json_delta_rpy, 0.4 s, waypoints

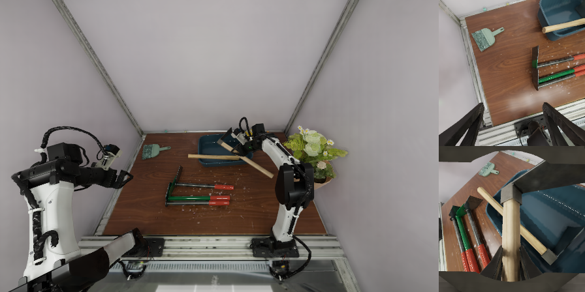R 447 -140 156, 26 70 -66, 75 -58 -32, 25. L 230 355 278, 50 -15 -85, -28 -96 0, 94. Camera -52 -63 798, 64 1 -77, 0 -100 -1

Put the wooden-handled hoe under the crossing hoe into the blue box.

{"right": {"position": {"x": 23.3, "y": -36.4, "z": -18.3}, "rotation": {"roll": 2.2, "pitch": 9.4, "yaw": -7.2}, "grip": 0.00}, "left": {"position": {"x": -0.1, "y": 0.0, "z": -0.1}, "rotation": {"roll": 0.0, "pitch": 0.1, "yaw": -0.1}}}
